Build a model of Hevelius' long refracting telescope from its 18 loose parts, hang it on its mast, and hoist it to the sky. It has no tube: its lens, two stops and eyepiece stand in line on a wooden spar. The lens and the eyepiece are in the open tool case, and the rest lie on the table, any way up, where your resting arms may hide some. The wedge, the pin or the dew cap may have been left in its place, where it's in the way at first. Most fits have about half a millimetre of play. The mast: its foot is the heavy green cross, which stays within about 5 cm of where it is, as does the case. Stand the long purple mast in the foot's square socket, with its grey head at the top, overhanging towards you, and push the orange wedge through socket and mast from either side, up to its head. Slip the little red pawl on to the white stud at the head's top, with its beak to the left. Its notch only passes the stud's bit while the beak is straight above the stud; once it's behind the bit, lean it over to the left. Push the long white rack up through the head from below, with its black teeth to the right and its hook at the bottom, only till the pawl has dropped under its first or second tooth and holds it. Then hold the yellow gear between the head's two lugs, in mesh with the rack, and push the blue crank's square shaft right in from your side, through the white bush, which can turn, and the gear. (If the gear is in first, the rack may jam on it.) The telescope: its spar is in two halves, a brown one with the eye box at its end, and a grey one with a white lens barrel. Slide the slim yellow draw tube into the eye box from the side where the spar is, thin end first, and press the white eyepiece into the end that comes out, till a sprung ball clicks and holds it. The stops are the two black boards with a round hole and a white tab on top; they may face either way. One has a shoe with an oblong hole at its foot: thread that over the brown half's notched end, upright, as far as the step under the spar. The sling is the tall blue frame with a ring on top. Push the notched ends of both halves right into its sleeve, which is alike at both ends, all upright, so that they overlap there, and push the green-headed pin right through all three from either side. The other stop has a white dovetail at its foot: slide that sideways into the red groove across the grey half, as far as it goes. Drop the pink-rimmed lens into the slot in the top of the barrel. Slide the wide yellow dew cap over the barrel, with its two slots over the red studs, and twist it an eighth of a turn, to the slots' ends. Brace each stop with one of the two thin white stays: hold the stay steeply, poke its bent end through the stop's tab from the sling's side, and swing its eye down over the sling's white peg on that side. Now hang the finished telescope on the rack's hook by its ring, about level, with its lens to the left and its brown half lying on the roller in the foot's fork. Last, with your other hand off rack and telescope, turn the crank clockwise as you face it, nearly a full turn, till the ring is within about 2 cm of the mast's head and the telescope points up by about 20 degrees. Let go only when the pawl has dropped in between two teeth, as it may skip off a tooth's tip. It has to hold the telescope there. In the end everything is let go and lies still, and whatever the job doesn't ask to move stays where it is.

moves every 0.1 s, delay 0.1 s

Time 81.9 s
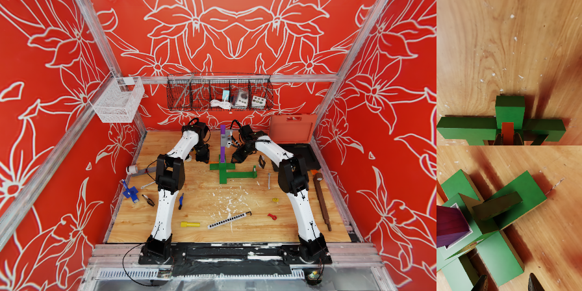C550 R520708399453588508551520584034 L483706393524597498496503600010

L501504504500504500500
L502504504500505503500
L501505503499502505500
L500508501498499507500
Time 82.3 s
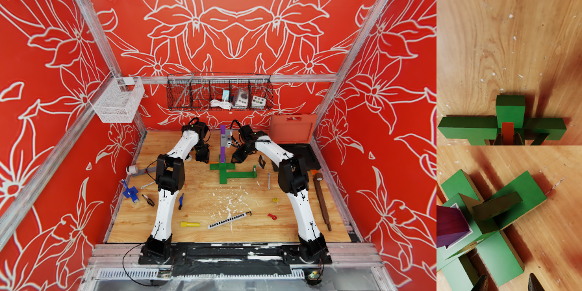C550 R520708399453588508551520584034 L483705395524597500498501600010

L497510500497496504500
L497511500497495501500
L498511501497498499500
L499511501498502498500
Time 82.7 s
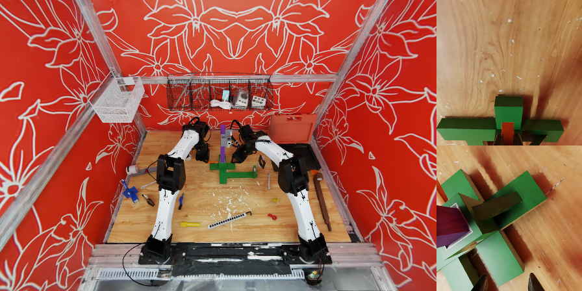C550 R520708399453588508551520584034 L482705394521598499497502600010

L502509502498504500500
L503509501498505503500
L501509502498501502500
L498509502498498501500
